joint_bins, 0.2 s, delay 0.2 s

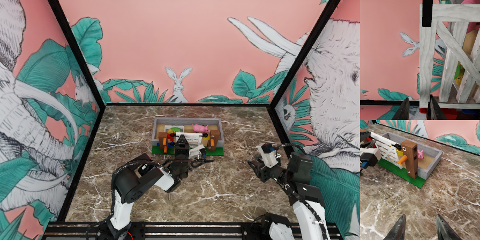R joints -13 39 35 -35 -38 -27, 244 -256 190, 73 46 -51, 52 -85 -1, 42. L joints -54 113 41 74 -48 92, 381 48 151, 100 -2 1, 1 1 -100, 29. Camera -106 61 884, 64 0 -77, 1 -100 1

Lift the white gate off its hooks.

127 129 128 128 127 127 120 128 128 129 129 128 128 80
